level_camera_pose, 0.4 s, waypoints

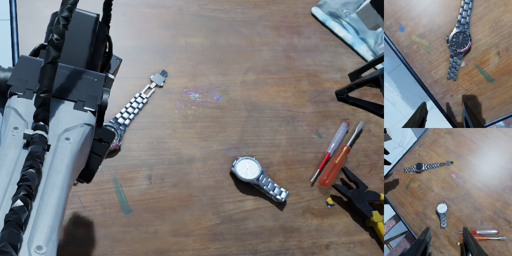R 337 461 336, -52 81 28, 62 13 78, 41. L 11 605 271, 9 96 25, 93 1 -38, 45. Camera 698, 25 85 46, 96 -28 0
R584615334448581528562513578041 L503651318509596525593501462045

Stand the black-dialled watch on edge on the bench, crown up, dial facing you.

R574620334434574512533514593040 L507664319512597519585500447044
